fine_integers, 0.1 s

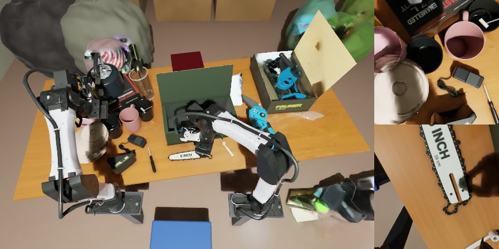R 215 -70 125, -3 8 -100, 97 -22 -4, 71. L 278 351 300, 46 1 -89, 3 -100 1, 92. Camera -190 -26 978, 52 3 -85, 2 -100 -2
21454,-7003,12548,-23913,-19124,-461,7064,27777,35131,30009,30518,504,7432,9180

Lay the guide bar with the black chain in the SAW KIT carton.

22428,-4069,11344,-22622,-21138,-468,6980,27778,35131,30012,30517,504,7434,9180
